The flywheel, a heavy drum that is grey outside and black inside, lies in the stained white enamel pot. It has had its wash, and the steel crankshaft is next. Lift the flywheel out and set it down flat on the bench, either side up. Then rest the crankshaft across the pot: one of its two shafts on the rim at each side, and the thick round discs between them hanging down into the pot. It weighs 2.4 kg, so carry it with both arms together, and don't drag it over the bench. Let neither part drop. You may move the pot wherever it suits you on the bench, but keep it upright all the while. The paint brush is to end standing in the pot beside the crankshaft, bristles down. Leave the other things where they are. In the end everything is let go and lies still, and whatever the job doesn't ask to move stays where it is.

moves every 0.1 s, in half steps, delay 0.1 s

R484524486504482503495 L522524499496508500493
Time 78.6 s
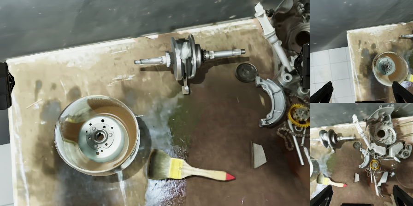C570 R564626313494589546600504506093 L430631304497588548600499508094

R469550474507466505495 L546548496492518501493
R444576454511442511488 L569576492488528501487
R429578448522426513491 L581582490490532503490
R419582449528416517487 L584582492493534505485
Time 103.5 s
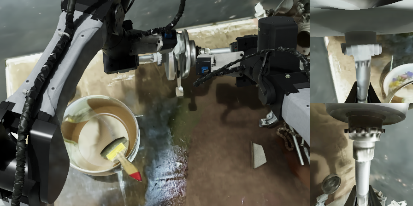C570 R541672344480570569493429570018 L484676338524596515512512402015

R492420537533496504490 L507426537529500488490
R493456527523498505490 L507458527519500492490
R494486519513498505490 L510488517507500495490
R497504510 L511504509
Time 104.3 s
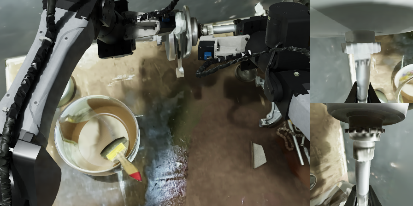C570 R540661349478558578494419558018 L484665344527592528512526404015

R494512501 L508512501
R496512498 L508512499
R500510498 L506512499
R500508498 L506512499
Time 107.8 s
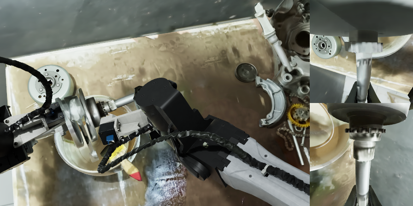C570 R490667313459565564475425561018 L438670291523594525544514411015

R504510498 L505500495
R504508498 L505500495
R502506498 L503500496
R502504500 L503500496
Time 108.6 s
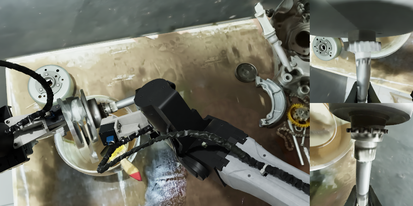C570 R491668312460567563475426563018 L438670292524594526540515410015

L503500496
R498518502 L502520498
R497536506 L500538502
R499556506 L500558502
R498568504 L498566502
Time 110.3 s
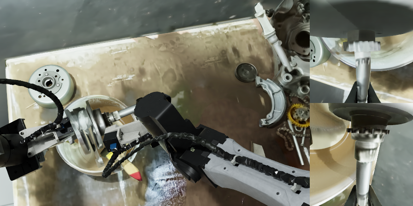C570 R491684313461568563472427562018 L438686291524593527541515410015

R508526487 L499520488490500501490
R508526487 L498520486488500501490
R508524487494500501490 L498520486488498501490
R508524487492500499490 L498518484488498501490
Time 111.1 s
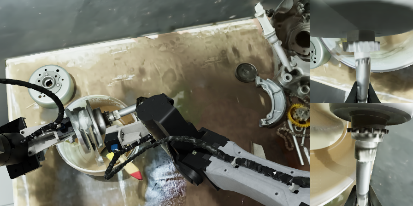C570 R491684314460564565473424559018 L438687292524593527540516410015

R508524485488502497490 L500514482488496501490
R508524485488502497490 L500514482490496501490
R508522487488502497490 L500514482490496501490
R508522487488500497490 L500514482488496501490
R508522487488500497490 L500514482488496501490
R508522487488500497490 L500514482490496501490
R508522487489500495490 L500514482490496501490
R508522487489500495490 L500514482490496501490
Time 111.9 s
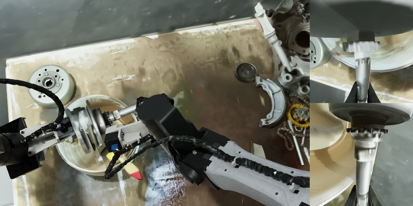C570 R491684314460564565474424559018 L438687292524593527540516410015

R508522487489500495490 L500514482488496501490
R508522487489500495490 L500514482490496501490
R505514491494500497537 L499508488492498501539
R502506496498500498537 L499504494496498500540
R504504500500500496529 L497504494496498502530
R514498512507506493500 L484512482489494507500
R529486507509510491500 L472494467485494512500
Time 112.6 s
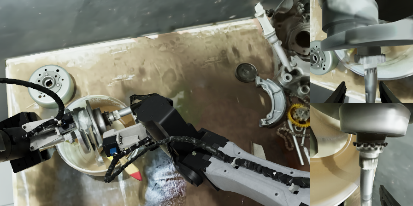C570 R488685311454566560474426561053 L442685297530589534538521410053

R540472497509510491500 L464474456483492512500
R549456492511510491500 L453454443482492514500
R555444491511512491500 L445448430477492513500
R562438499509512489500 L442456418471492512500
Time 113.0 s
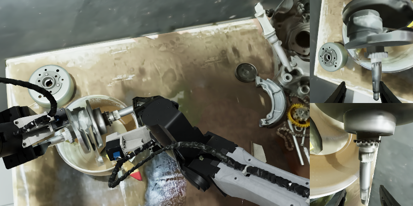C570 R490679308452563561475424560053 L438674298529587540538528412053

R573438501506512485500 L445466408467494508500
R573442507504512483500 L461494414464496506500
R570440514506512483500 L479516424464496504500
R553454518506510483500 L492532432464498504500
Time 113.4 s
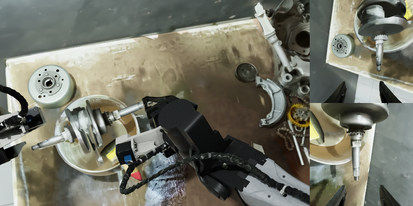C570 R496671305452563561476424560053 L432665295527587541538529412053

R540472517508510483500 L491534439466496504500
R532488518508508485500 L487534445468494506500
R529488521508510485500 L486532447468492506500
R527484523511510489500 L484532452471492508500
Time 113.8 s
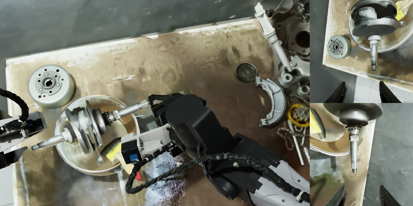C570 R498668305453565560474425561053 L433666293529588538537526411053

R527482525511512489500 L485528458475492507500
R523480525511510491500 L486526467479494509500
R519482522511510493500 L489520477485496506500
R514488514507508495500 L490512487491498505500
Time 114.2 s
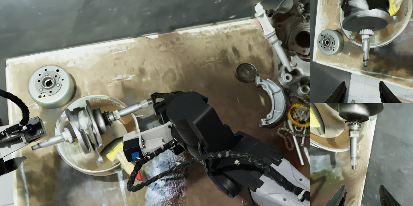C570 R500667306456566561473425561053 L432668288527591530539519410053

R509496507506506497500 L493506495
R504498503 L496502500
hold
hold
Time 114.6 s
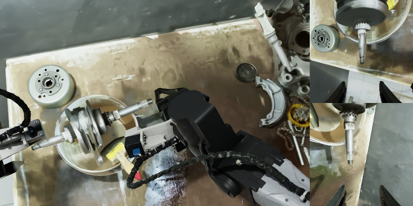C570 R502666308459565565473424559053 L431669286524593527539516409053

hold
hold
hold
hold
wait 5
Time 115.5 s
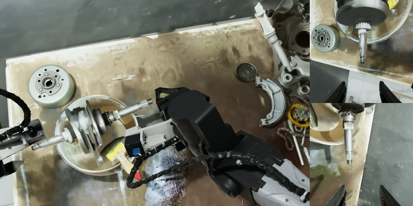C570 R502666308459564565473424559053 L431669286524593527539517409053

hold
hold
R502504500
R502504500
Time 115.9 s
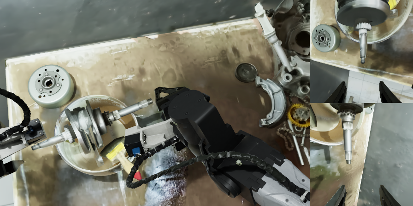C570 R502666308459564565473423558053 L431669287524593528539517410053

R502504500
R500504498
R500504498
R500504498
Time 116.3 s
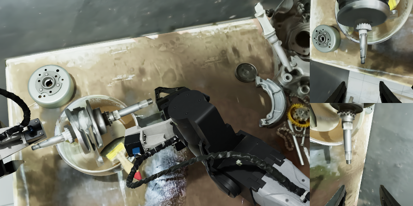C570 R502666308459564565473423558053 L431669287525593528539517410053

R502504500
hold
hold
hold
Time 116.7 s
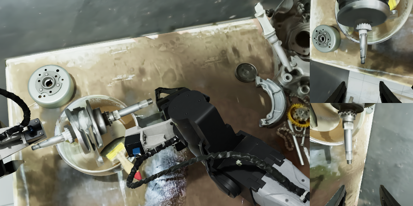C570 R502666308459564565473424559053 L431669287525593528539517410053

done
